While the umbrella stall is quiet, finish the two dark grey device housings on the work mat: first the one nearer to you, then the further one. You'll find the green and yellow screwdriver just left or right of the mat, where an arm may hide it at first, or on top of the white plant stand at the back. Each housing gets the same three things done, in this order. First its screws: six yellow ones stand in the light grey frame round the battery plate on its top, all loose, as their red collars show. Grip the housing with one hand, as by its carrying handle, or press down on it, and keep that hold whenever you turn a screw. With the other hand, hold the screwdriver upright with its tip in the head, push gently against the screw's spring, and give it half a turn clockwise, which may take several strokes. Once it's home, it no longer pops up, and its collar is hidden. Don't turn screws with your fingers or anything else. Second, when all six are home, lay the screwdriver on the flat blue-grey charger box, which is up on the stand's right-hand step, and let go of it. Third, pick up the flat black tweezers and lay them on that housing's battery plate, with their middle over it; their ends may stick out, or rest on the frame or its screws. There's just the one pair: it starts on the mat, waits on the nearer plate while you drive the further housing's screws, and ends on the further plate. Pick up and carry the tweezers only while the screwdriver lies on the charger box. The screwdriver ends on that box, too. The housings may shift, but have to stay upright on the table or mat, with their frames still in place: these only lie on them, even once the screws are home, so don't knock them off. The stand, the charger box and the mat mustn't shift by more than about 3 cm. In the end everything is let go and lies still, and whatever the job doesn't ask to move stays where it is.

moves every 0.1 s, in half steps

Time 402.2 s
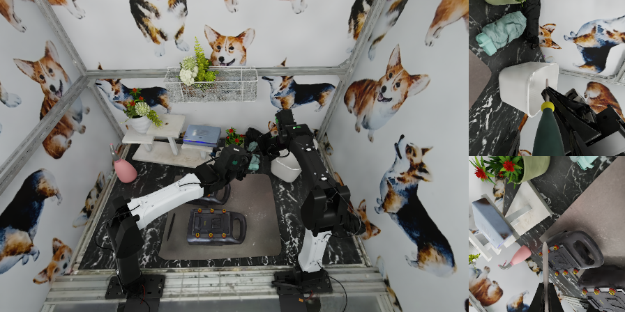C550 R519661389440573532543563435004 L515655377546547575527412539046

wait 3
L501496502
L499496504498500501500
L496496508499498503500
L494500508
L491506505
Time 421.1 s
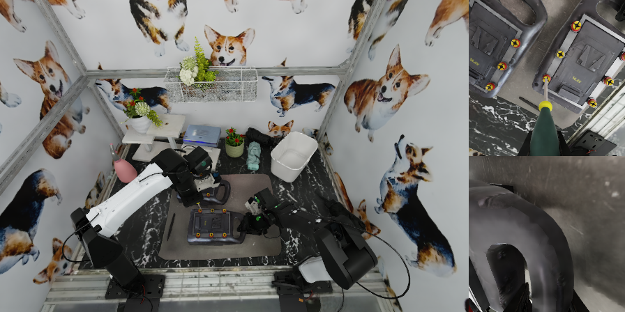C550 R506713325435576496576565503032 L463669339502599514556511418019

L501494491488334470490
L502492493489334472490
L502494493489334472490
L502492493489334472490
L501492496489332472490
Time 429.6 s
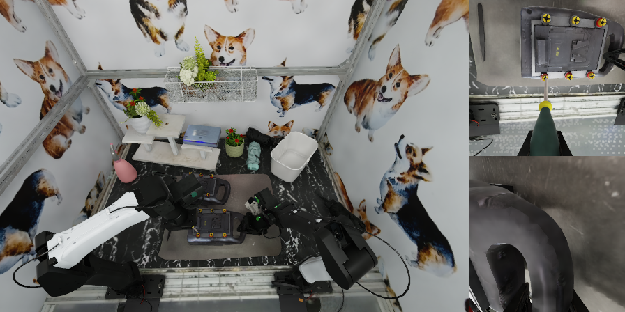C550 R506713325435576496576565503032 L462667314508599509598490515019

L504510494475326487490
L504510494480372492490
L505508496488420495490
L506508498491458499490
L504508499494478502490
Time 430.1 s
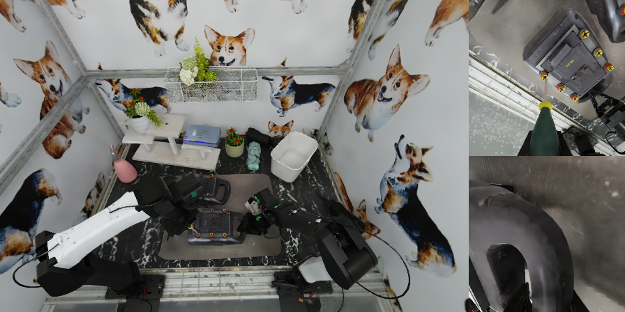C550 R506713325435576496576565503032 L463667314509599507571488569019

L506508498496488501490
L506508498497492503490
L504508499
L504508499
L501504497
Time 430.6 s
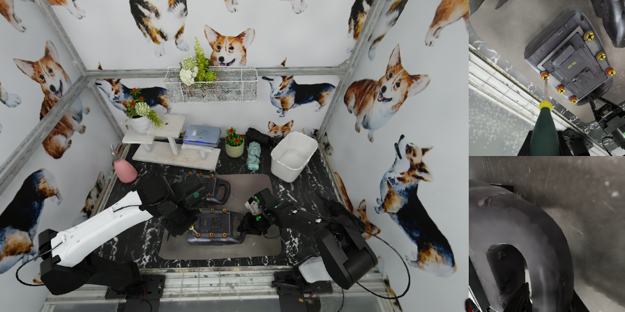C550 R506713325435576496576565503032 L463668314508599506567490573019

hold
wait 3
L501502497501504502490
L505502496
L506510498497504505490
L505516503496502508490
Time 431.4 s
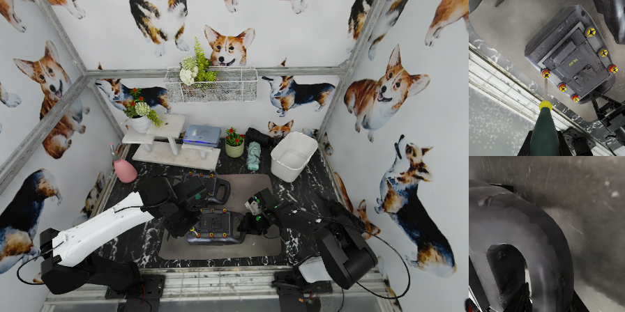C550 R506713325435576496576565503032 L464669313507600505569491572019

L504520507494502508490
L504520507494500508490
L502520506494500508490
L504520505494500508490
L506528504491500511490
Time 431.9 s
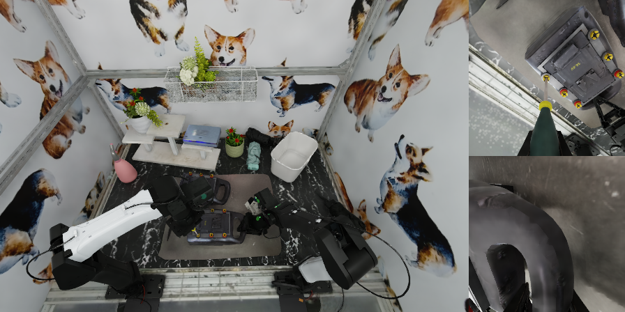C550 R506713325435576496576565503032 L465671314503600503569496572019

L507540508488500514490
L506540506490546516490
L501540504491592518490
L501540502491632518490
L501540504492650520490
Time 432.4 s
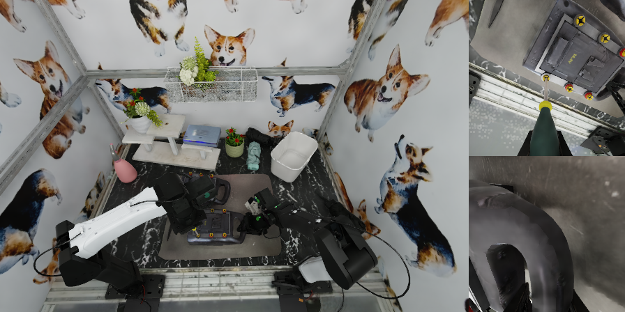C550 R506713325435576496576565503032 L465671314499600502591500541019

L501540504494660519490
L501540504493666517490
L501540504493668517490
L503540503494670519490
L503540503494672519490
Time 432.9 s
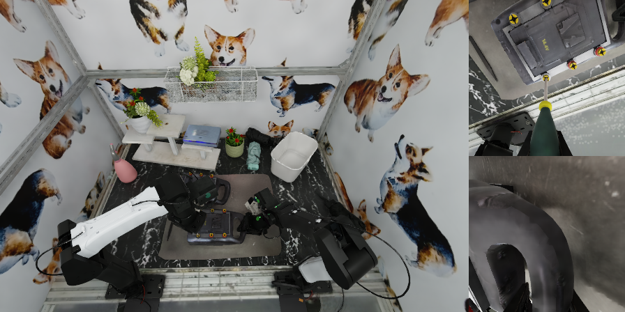C550 R506713325435576496576565503032 L465671314497600505585506448019

L506540504494672519490
L506540504493672517490
L505540503491672518490
L507540502491672518490
L506540500493672517490
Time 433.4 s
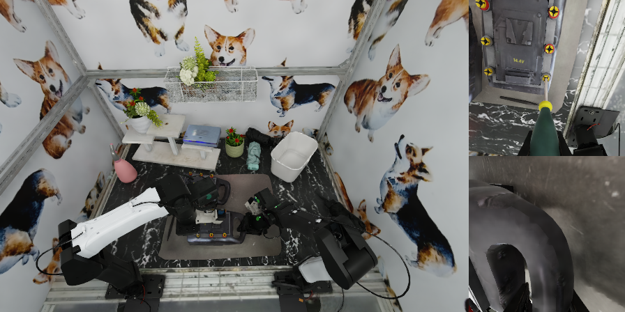C550 R506713325435576496576565503032 L465671315498600509501509400019

L504540501493672517490
L504540501493670517490
L504540501493672517490
L504540501493672517490
L498512492502626506490
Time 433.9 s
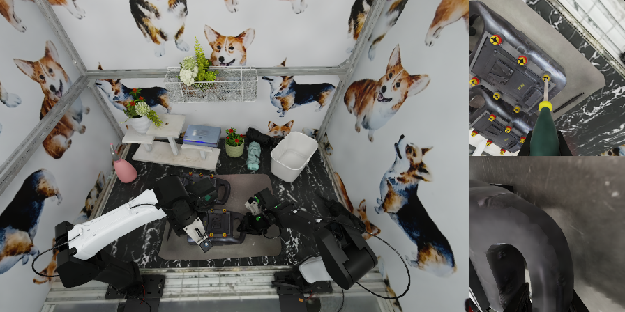C550 R506713325435576496576565503032 L465671316502599511417508444019

L489484487509580495490
L486470483510544486490
L486458483511524482490
L515472489503506484490
L537490492494496489490
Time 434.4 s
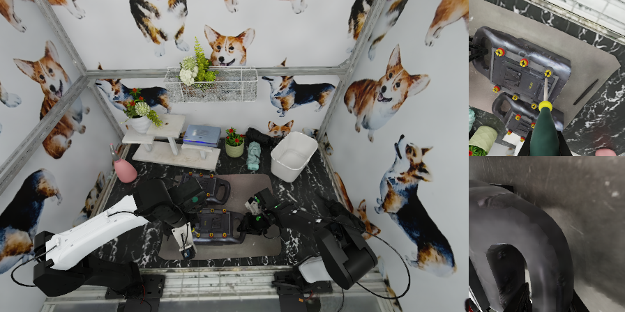C550 R506713325435576496576565503032 L464666314512598516407517466019

L554504497487490494490
L552508498487486494490
L543506497487484494490
L537504497489484493490
L532504496489486493490
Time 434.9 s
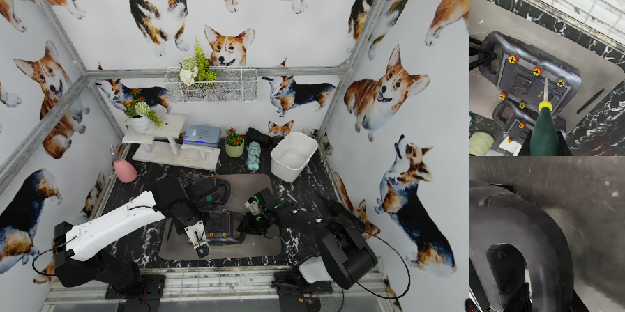C550 R506713325435576496576565503032 L471668315510599512410514459019

L528506495490486495490
L526506496490488495490
L528504495490488495490
L528504495490490495490
L523502495492492494490
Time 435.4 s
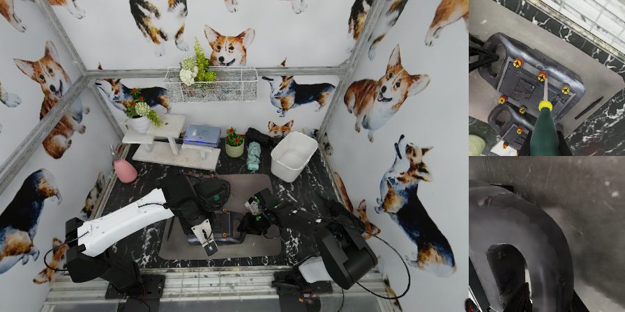C550 R506713325435576496576565503032 L475670315509599509413512453019

L517500494489446491490
L513498494487402487490
L511496494484364484490
L511496494482344483490
L509496495480334483490
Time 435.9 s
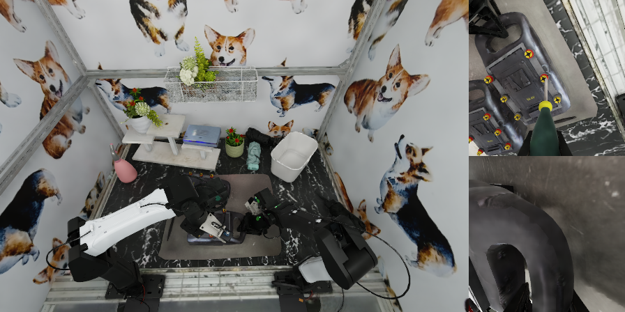C550 R506713325435576496576565503032 L475671315508599510458512410019

L507496496480330483490
L507496496480328483490
L507496496481326485490
L507496496481326485490
L507496496481326485490
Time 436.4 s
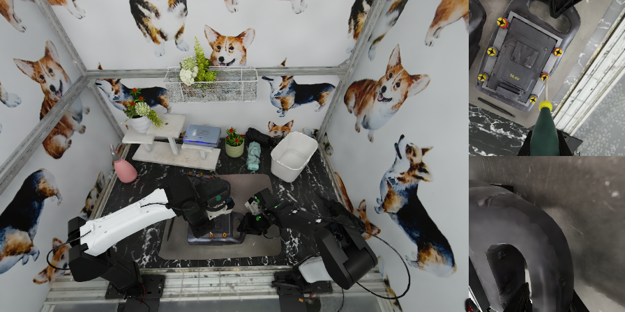C550 R506713325435576496576565503032 L475670314506599509555505417019

L505498496481324485490
L506498498481324485490
L506498498481324487490
L506498498481324487490
L506498500481324487490
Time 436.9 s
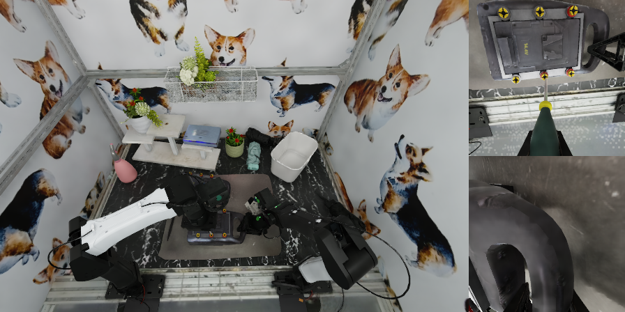C550 R506713325435576496576565503032 L476670314505600506600495506019

L504498499481326487490
L504498499486372490490
L503498501492420494490
L503498501494458496490
L503498501497478497490
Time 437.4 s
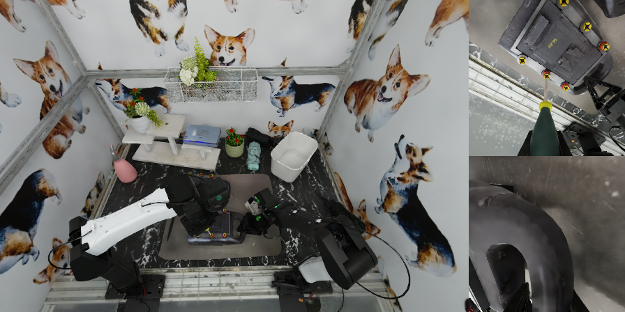C550 R506713325435576496576565503032 L477670313506600504577493563019

L503498501497488499490
L503498501497494499490
hold
hold
hold
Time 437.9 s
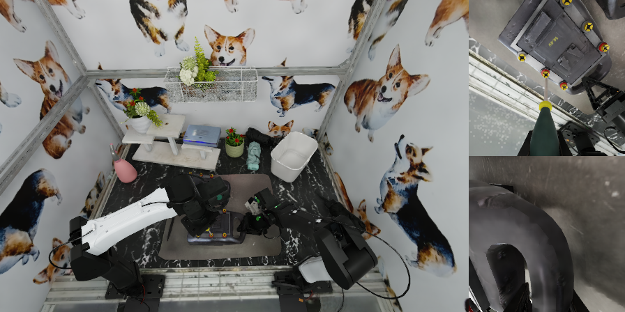C550 R506713325435576496576565503032 L477670313507600503575493566019

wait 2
L497504503499500503490
L498510507497498505490
L498516507498498507490
L498520507496498508490
L498520507496500508490
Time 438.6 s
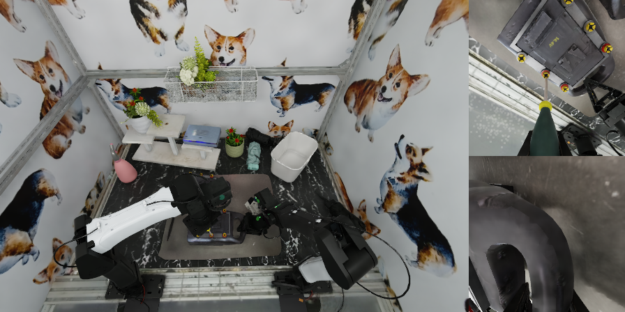C550 R506713325435576496576565502032 L478672314505600502575495566019

L498524507497500509490
L499528509495498510490
L501534508494498513490
L501544510494498514490
L501552510493500517490
